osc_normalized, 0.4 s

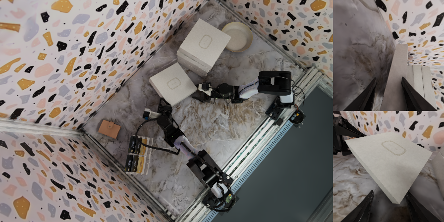R 422 -54 21, 83 45 -33, 47 -88 -1, 66. L 529 122 58, 73 -54 -42, 15 -47 87, 51. Camera 367 282 1164, 10 -13 -99, -79 -62 0

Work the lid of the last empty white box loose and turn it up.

[-0.001, -0.002, -0.001, 0.005, -0.001, -0.007, -0.40, -0.001, 0.002, 0.000, -0.011, 0.010, 0.003, -0.32]
